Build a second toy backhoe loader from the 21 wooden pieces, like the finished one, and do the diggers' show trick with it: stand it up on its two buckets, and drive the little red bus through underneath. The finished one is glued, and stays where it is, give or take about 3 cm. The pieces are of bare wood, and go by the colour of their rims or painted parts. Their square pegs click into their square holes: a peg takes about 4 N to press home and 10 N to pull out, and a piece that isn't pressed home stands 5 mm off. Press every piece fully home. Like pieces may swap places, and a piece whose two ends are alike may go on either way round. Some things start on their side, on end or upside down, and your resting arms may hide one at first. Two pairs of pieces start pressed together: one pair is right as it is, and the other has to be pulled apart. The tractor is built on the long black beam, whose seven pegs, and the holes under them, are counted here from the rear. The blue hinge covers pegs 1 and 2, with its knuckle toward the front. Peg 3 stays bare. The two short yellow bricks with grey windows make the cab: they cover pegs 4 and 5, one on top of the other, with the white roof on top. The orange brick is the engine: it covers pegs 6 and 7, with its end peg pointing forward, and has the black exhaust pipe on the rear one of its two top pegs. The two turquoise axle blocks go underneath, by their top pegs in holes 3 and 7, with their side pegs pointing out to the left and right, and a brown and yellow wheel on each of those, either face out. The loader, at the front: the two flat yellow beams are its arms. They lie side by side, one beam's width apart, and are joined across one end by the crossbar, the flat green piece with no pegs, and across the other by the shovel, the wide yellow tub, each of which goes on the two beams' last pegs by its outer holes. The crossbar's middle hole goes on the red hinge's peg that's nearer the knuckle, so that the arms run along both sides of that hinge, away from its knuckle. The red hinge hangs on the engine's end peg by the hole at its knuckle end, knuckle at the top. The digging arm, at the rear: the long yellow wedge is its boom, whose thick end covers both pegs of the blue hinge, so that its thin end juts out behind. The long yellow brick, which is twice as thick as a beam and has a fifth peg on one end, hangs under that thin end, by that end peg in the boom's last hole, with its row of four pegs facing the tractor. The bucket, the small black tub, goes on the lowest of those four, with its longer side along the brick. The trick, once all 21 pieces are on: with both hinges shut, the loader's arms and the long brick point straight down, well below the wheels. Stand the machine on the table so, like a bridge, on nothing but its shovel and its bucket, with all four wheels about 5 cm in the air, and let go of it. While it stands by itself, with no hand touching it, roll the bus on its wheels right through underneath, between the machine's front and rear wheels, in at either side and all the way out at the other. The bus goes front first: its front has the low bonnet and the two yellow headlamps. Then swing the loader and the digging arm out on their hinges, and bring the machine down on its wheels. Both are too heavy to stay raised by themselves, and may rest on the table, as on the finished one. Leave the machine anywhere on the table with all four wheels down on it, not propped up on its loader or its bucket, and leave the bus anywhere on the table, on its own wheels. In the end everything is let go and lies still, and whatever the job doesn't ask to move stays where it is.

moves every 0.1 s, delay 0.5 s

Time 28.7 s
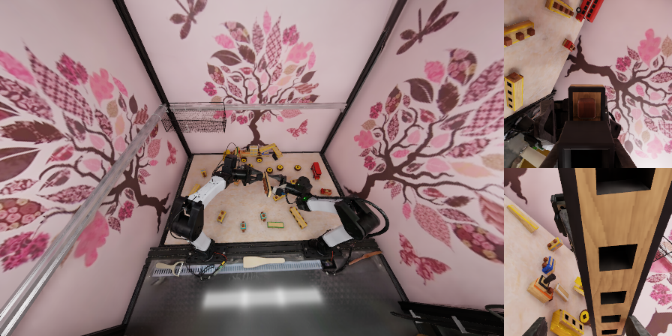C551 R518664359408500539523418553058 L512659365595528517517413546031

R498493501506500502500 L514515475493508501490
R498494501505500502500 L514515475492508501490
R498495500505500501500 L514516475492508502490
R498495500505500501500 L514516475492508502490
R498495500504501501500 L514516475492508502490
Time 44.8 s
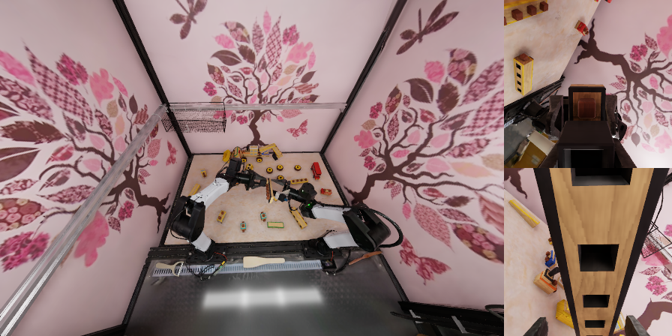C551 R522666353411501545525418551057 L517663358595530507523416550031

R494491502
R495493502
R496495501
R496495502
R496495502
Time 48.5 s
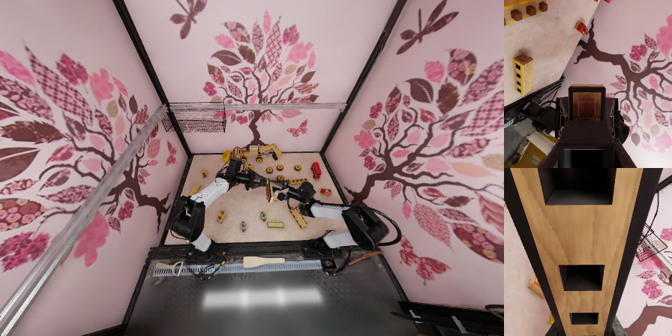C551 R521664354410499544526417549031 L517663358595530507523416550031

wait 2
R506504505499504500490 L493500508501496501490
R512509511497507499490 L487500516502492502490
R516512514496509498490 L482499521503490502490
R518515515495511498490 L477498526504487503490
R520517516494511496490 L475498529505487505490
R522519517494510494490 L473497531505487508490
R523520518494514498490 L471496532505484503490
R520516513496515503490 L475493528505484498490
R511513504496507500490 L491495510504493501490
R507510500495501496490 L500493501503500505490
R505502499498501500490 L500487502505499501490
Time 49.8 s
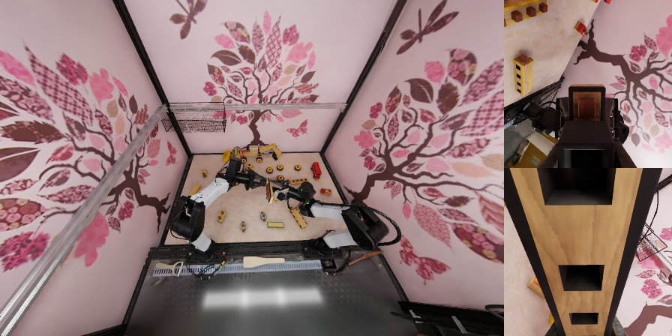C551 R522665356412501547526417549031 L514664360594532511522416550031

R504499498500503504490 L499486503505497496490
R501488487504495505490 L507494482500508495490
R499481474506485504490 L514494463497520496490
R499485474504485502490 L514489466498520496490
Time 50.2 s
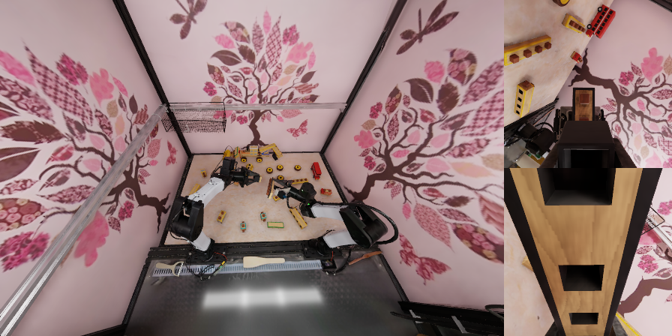C551 R526670360417504556529418550031 L508665367591534523518417552031

R500489479503489502490 L511489474499515497490
R502497487501494501490 L506492486500509498490
R503503492499497500490 L503494491500505499490
R504503494 L503493494501504499490
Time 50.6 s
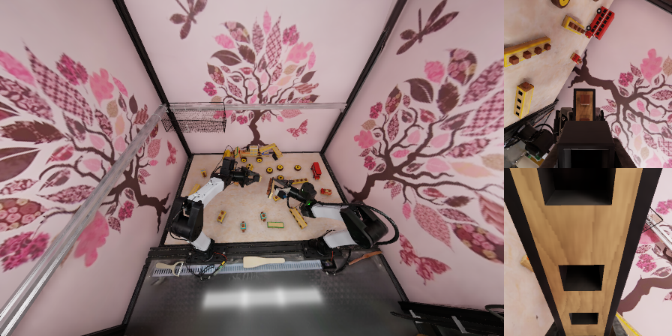C551 R526668359416501554529418549031 L508665365592533520518417552031

R504503495 L504493495501504498490
R504503496 L504492495501504498490
R504503496 L504492495501504498490
R504503496 L504492495501504498490
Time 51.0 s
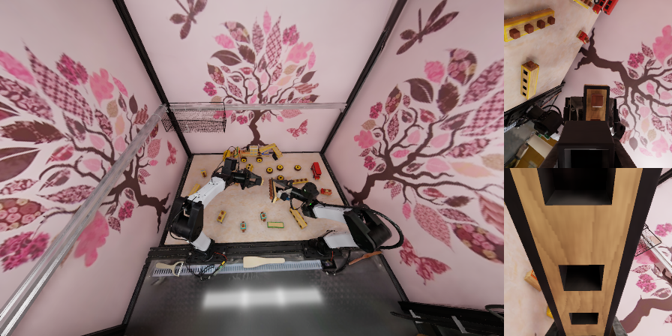C551 R525664355411498546527416548031 L510664360594532510522417552031

R504503496 L504492496501504498490
R504503496 L504493496501504499490
R504503496 L504492496501504499490
R504503496 L504493496501503499490
R503502497 L504493496501503498490
R502500498 L504493496501503498490
L503493496501503498490
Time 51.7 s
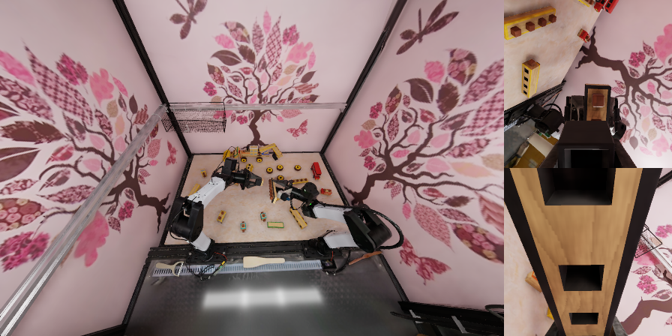C551 R525664354411498546526416548031 L510664360594531509522417552031

L503493496501503498490
L503493496501503498490
L503494496501503498490
L503493496501503498490
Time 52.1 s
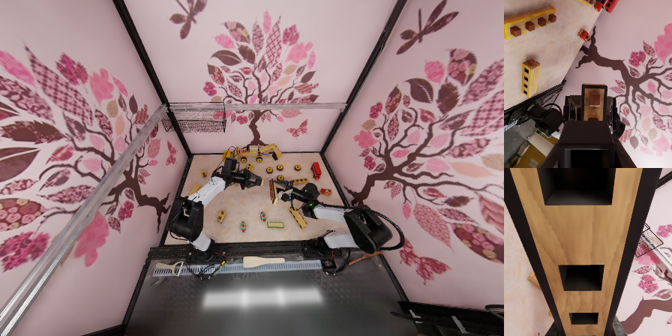C551 R526665354411498545526416548031 L510664360594532509523417551031

L503494496501503499490
L503494497501503499490
L503494497501503499490
L503494497501503499490
L503494497
L503495497
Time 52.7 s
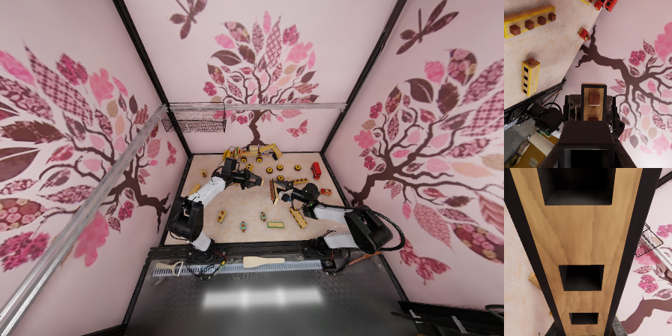C551 R526665353411498545526417549031 L510664360595531509523417551031

L503496498
L501499498
hold
hold
hold
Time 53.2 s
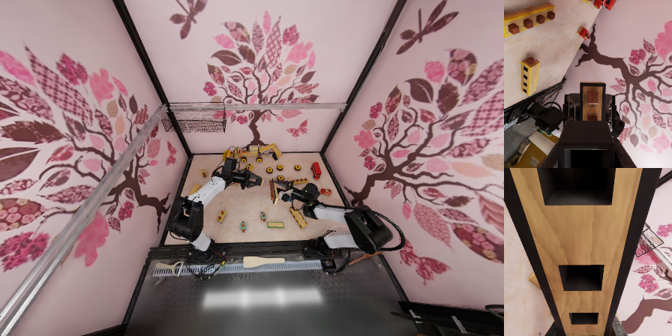C551 R526665353411498545526417549031 L511663359595531508523417550031

R505499501 L497501502502500502490
R511497502500501500490 L493503505505500503490
R515491506500503500490 L497510505510502507490
R515486509499504500490 L503516505514503510490
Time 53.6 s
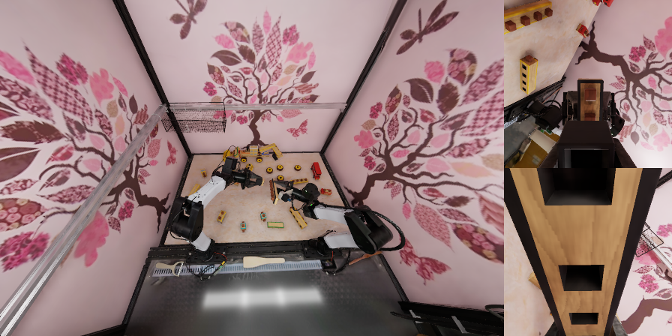C551 R526665353411498545526417549031 L511663359595530507523417550031

R517479514498506499490 L508526505520505516490
R519472519498508499490 L511533506525506521490
R524462522498510500490 L512541505532510527490
R527460521497511500490 L509547505537514531490
R525481517496509500490 L504550504539519534490
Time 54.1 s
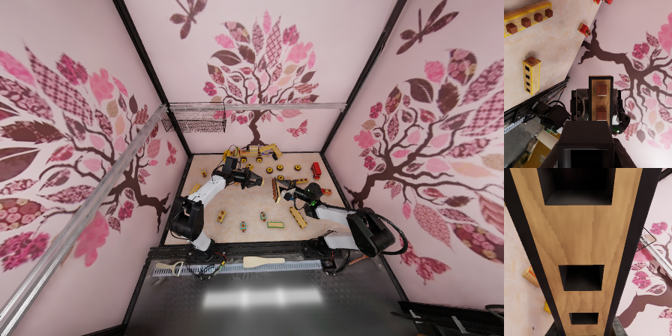C551 R531662355413497549529416546031 L511663359594533506527414543031

R519500513495507499490 L500551503540523537490
R510517510494504499490 L495551502539527538490
R505521507495501499490 L491550500538530538490
R501519505496500499490 L486549499536534539490
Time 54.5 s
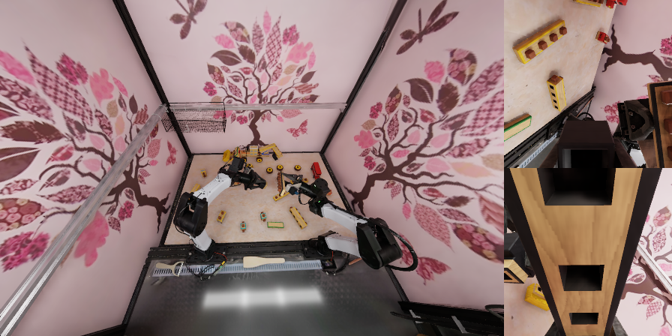C551 R539650361418495557534416541031 L517672358587549505548414516031

R500512504 L483547499534536539490
R499503502 L482543500532538538490
R499501502 L480540500529538537490
R499502502 L481538502523530530490
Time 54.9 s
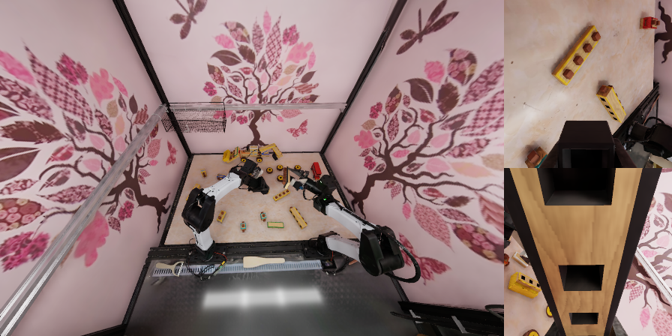C551 R544650364422496563537416541031 L521686356569573505570435471031

R499502502 L483536504518523524490
R499503502 L485531506512513517490
R499503502 L486530505508507512490
R499503502 L488525504505502509490
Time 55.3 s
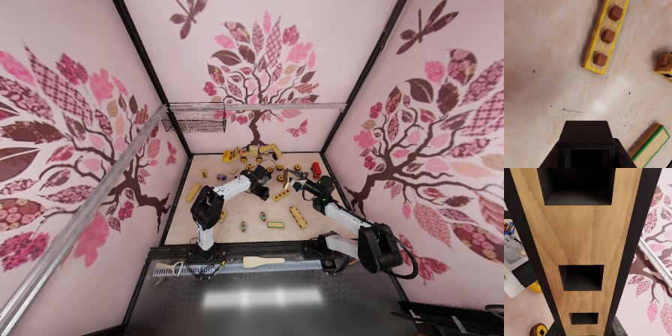C551 R544652364422498563536417542031 L520699353544590506566473429031

R499503502 L490521504504500506490
R499503502 L492517503504499505490
R499503502 L492516502503499505490
R499502502 L492515502503499505490
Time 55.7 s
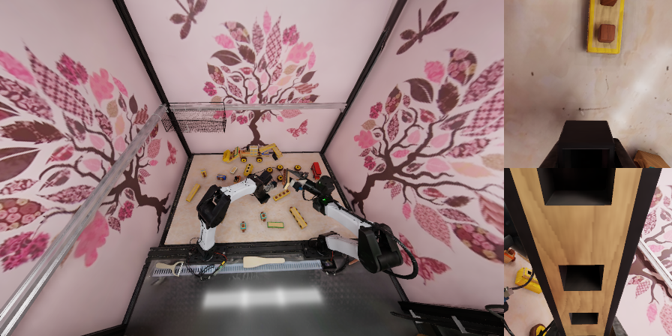C551 R544652364422498563536417542031 L518706353532594509553491416031

L492516502502498505490
L491514502502498505490
L491513501502498505490
L490511501502498505490
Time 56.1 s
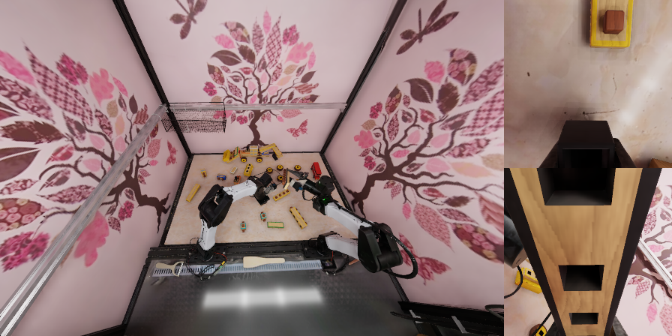C551 R544652364422498563536417542031 L518710353530595510551494414031

L490510501502498505490
L490510501502498505490
L490510501502498505490
L490510500502498505490
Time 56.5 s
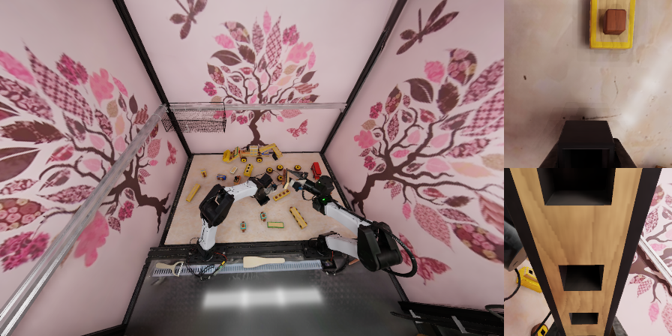C551 R544653365422498563536417543031 L518712354530595511551494414031

L489510500502498505490
L490509500501498505490
L490508501501498505490
L490508501502498505490
L490508501502498505490
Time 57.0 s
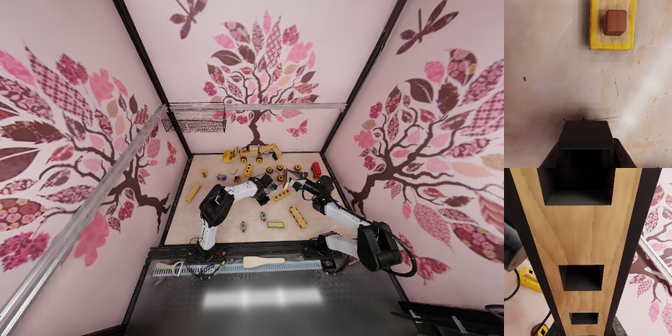C551 R544653365422498563536417543031 L519712354530595511551494414031

L490508501502498505490
L490508501502498505490
L490508501502498505490
L491507501501498504490
L495504501501498502490
L496503501
L496503500
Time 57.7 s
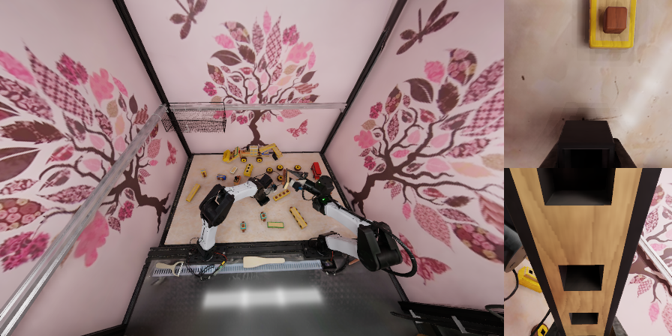C551 R544653365422498563536417543031 L518712353529595512551495414031

L496503501
L496503500
L496503500
L496503500
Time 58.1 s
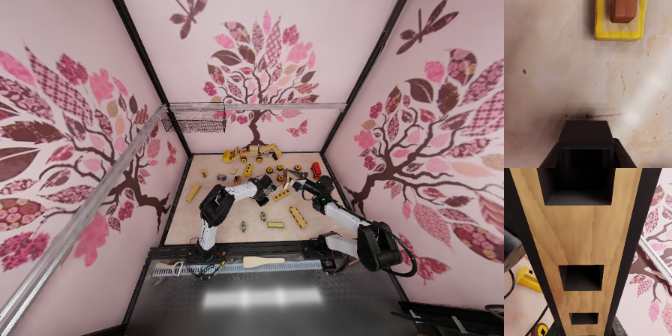C551 R544653365422498563536417543031 L517713353527596512551497414031

L496503501
L496503501
L496503500
L497503500
L497503500
L495503501499498502534
R500501500 L493504503499498502534
L493504503499498502530
L495503502
L495493499
L494482498
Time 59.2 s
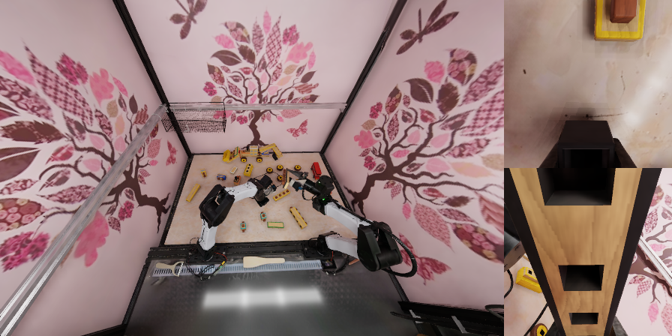C551 R544653365422498563536417543031 L517713353527595513551497414033

L492468497
L492452498
R494504497496498501490 L490436501501499497500
R488507496492495501490 L485427503502499496500
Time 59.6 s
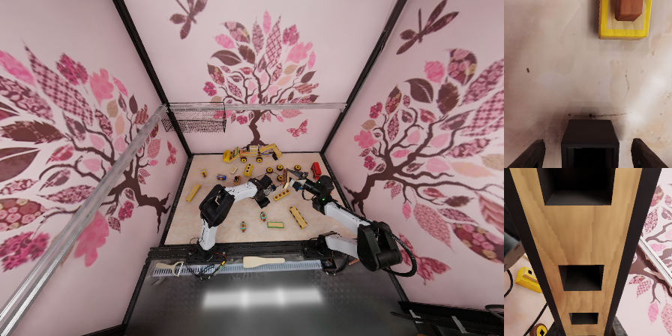C551 R544653365422498563536417543031 L516714354526596514551498414064

R479512493484491502490 L471425513500500493500
R471518491477487503490 L461427520498502490500
R462524484468483503490 L454429525496504487500
R457531479461481502490 L454429523495507485500
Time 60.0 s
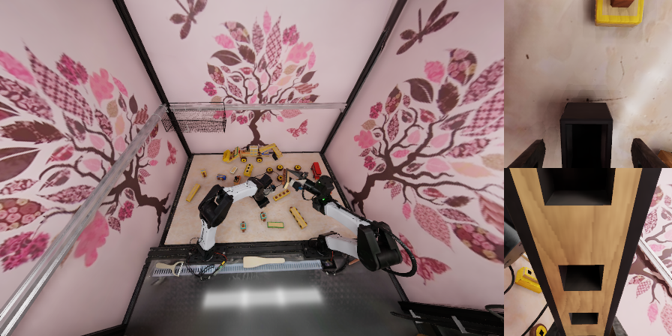C551 R544653365422498563536417542031 L515707352524596512552498414064

R455534472457480501490 L460429517496511481500
R457536468454480500490 L464430512497513478500
R460538463453480498490 L469438505500516474500
R462538459452481496490 L473444501503518470500
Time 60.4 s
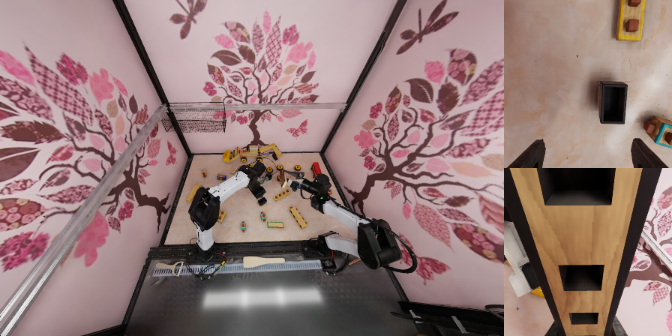C551 R536654363416504554532424557031 L504686362531594515555495416064

R468534458455483495490 L480448491507521465500
R473532458458485494490 L486445485511523460500
R482530466467489495490 L501453465515524457500
R488530472475491496490 L512459446517525455500
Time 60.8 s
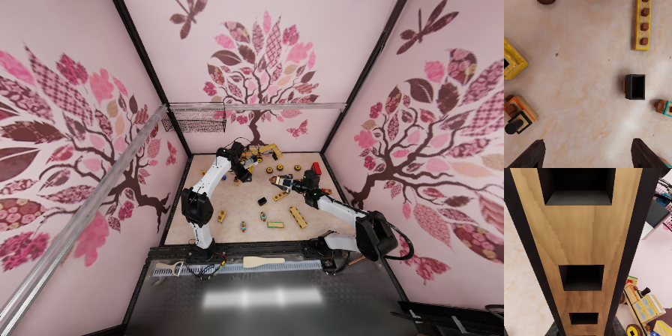C551 R524660357408518534520447582031 L490667372546588516551490415064

R494526479483494497490 L527474429517523459500
R497522483488496498490 L538479428520520462500
R499519485491496499490 L540489435521516468500
R500518486493496499490 L541494444521513472500
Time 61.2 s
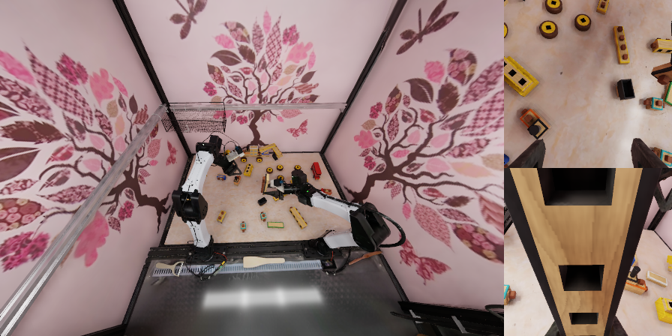C551 R513670347406532508503485599031 L478655373573567513533482407064

R500517487494497499490 L534495468518508478500
R500516486494497500490 L528496486514505482500
R500516486495497500490 L521491502510503486500
R500516488495497499490 L516491506507503490500
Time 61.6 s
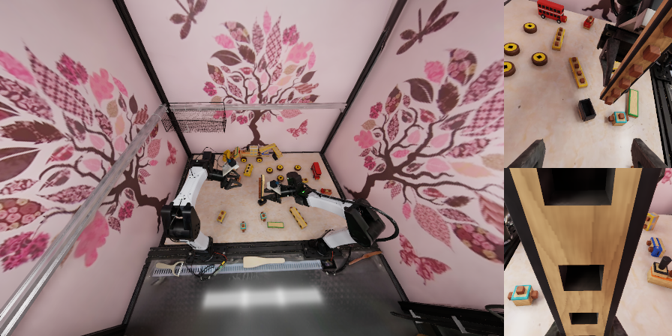C551 R511674345406534503500494600031 L484658353590543505513483402064

R501513488495497499490 L510486504506503492500
R501511489495497499490 L506486502504503494500
R501510488495497499490 L503489499502503495500
R501511488495497499490 L502491497501503496500
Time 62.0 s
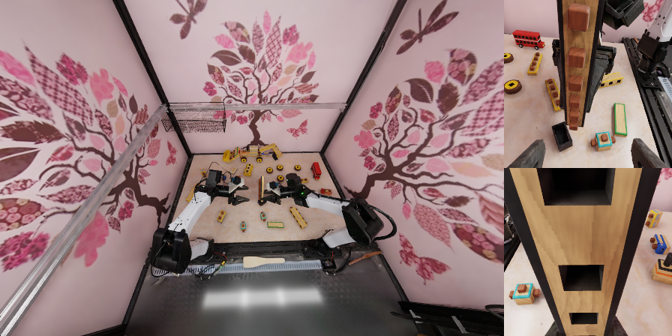C551 R511676344406534502500495600031 L495665340596529503505494400064

R501511488495497499490 L502493496500503496500
R501511488495497499490 L501494495500504497500
R502512488494497498490 L501493495500504497500
R502512487494497498490 L502492495500504497500
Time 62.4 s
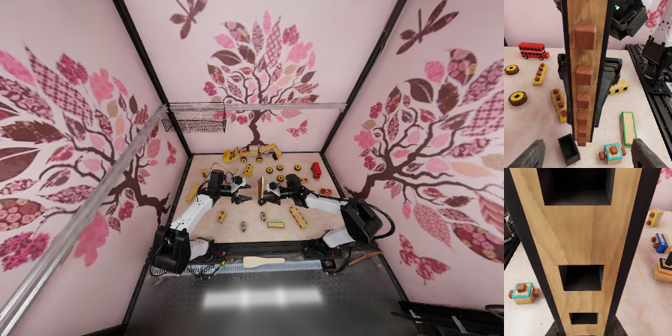C551 R511677344406534502500495600031 L497665342597524505505499400064

R502512488494497498490 L501492495500504497500
R502512487494497498490 L501492495500504497500
R502512488494497498490 L502492495500504497500
R502512488494497498490 L501492495500504497500
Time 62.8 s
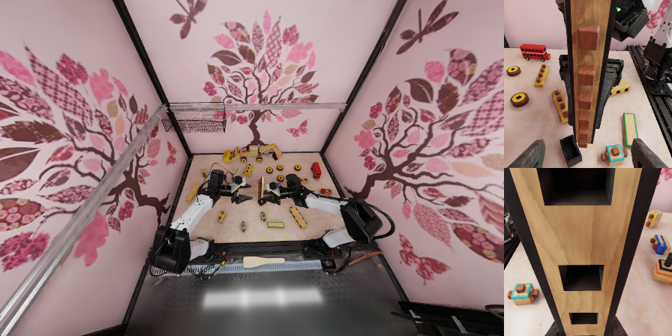C551 R511677344406533502500495600031 L497665343597523505505499400064

R502512488494497498490 L501492495500504497500
R502512488494497498490 L501492495500504497500
R502512487494497498490 L501492495500504497500
R502511488495497498490 L501491495500504497500
R501509491495498499490 L501492496500503497500
R501505494497498499490 L501492497501502497500
R501505494497498499490 L501493498
R501504494497498499490 L501493499
R501504495 L501494499
R500504495 L500494498
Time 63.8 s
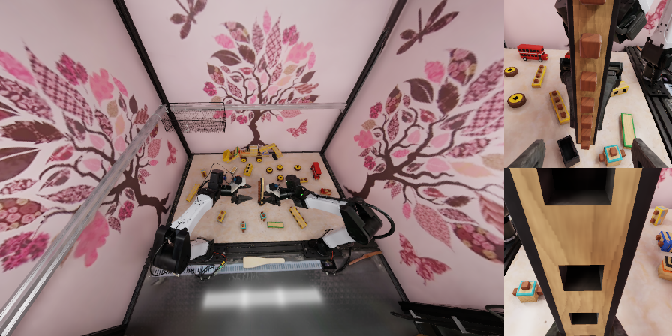C551 R511679343406534500499497600031 L498664342597523503504498400064

R500503495 L500494498
R500503495 L501494498
R500503495 L501495498
R500503495 L500495498
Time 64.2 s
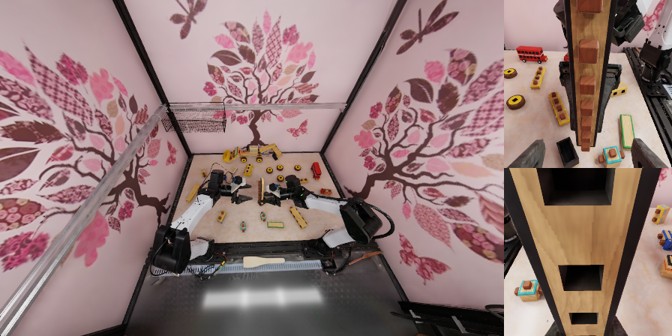C551 R511679342406534499499498600031 L498664342598522503503499400064

R501503496 L500495498
R501503496 L500495498
R501503496 L500495498
R500503496 L500495498
R501503496 L506493499501502499494
R500503496 L511492500501503498494
R500502496 L521490502502505498500
R500502497 L527488506502505498500
R500502497 L530488508503503498500
R500502497 L529489509504500498500
R500502497 L522492510504497499500
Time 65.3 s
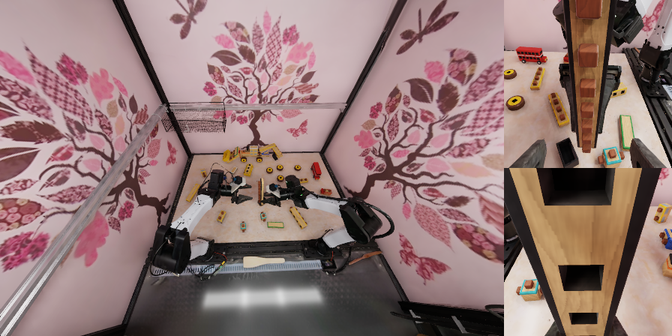C551 R511679342406535499498499600031 L499664341598522501502498400059

R500502497 L517493511504496499500
R500502497 L512494511504495500500
R500501498 L510495510503495500500
R500501498 L507495509503496500500
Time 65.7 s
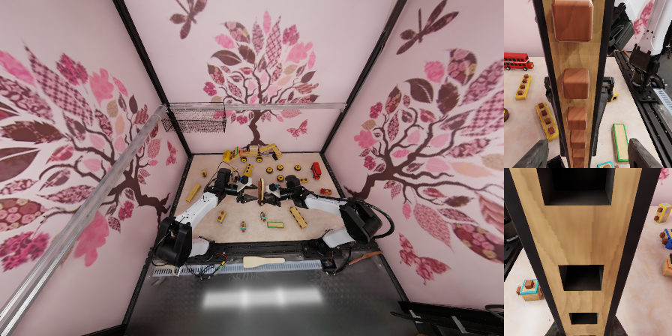C551 R511679342406535499498499600031 L508663340598520493494497400059

L504495509503496500500
L502495509503496500500
L502495508503497499500
L502495508503497499500
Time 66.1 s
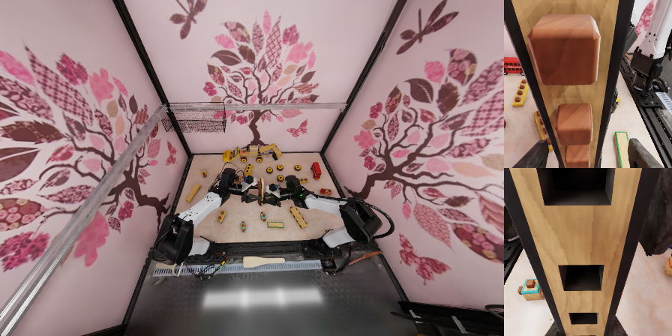C551 R511680341406535498498500600031 L511663341598520494494498400059

L502495507503497499500
L502496507502497500500
L502497506502497500500
L502497506502497500500
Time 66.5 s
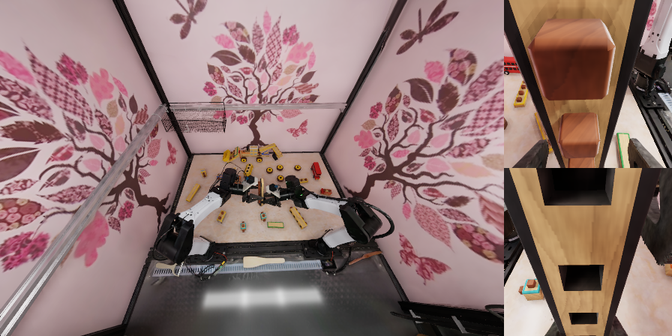C551 R511680341406535498497500600031 L512663341598520495495498400059

L502497506502497500500
L502497506502497500500
L502497506502498500500
L502497506502498500500
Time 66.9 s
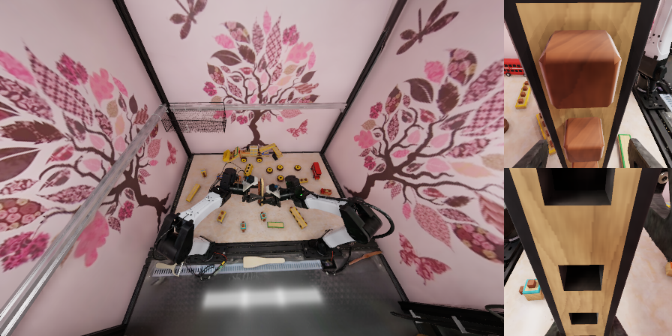C551 R511680341406535497497500600031 L512663342598520495495499400059

L502497506502498500500
L501496505502498500500
L501496505502498500500
L501496505502498500500
L501496505502498500500
L501496505502498500500
L501495505502498500500
L501496505502498500500
L501496504
L501498502
L501497502
L501497502
L501497501
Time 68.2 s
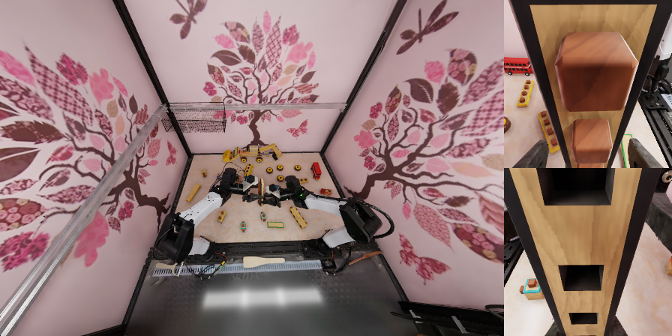C551 R511680341406535497497500600031 L513663342598520496496499400059

L501497501
L501497501
L501497501
L501497501
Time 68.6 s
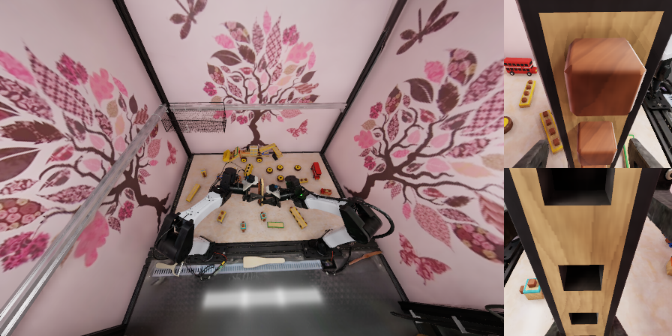C551 R511680341406535497497500600031 L513663343598520497497500400059

L501497501
L501498501
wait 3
L500499500500500500460
L500499500500500500460
L500499500500500500460
L499499503501498500470
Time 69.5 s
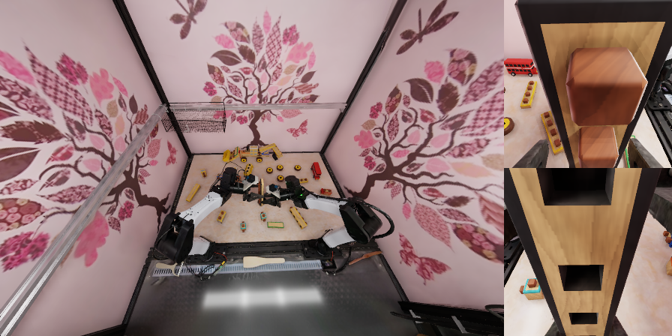C551 R511680341406535497497500600031 L513662343598520497497500400059

L499499503501498500470
L499499503501499500470
L499499503
L499499503
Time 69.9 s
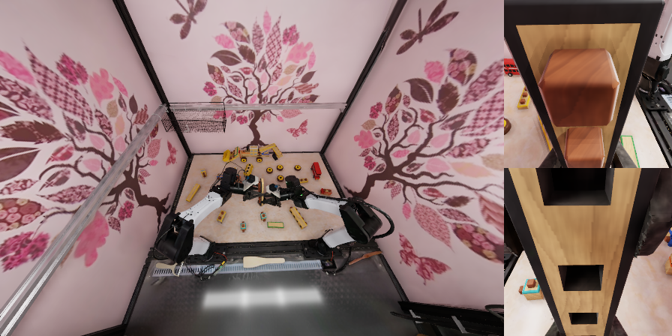C551 R511680341406535498498501600031 L513662342598520496496500400031

L499499503
L499499503
L499499503
L499499503
L500499502
hold
hold
L500499502
L500499502
L500499502
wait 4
R500500499501500501514
R500500499501499501512
R500500499501499501511
R502499501
R508498503
R515496504497502500500
R523493503496503500500
